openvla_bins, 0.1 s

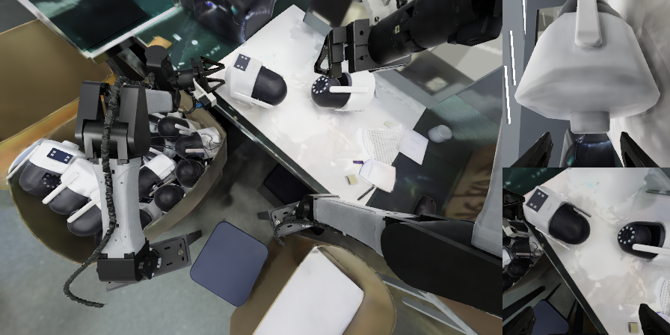R 172 -198 335, -22 -22 95, 96 -23 17, 93. L -100 -310 584, 95 -24 20, -13 26 96, 65. Camera 558, 12 -27 -96

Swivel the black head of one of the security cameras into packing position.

128 128 128 128 128 128 255 130 128 129 127 128 128 176
